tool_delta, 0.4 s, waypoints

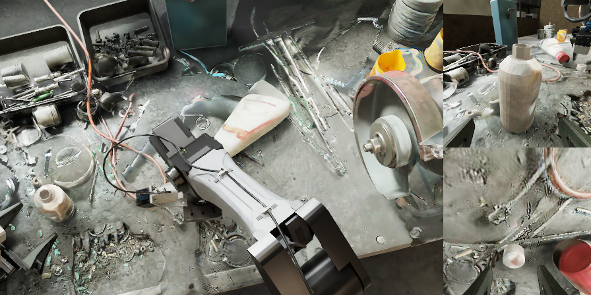R -38 864 239, -1 100 3, -12 -3 99, 49. L -350 847 195, 62 7 78, 78 2 -62, 91. Camera 903, 0 92 38, 100 0 0

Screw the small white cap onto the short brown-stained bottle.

R497499520501498500499 L491502529492499502501
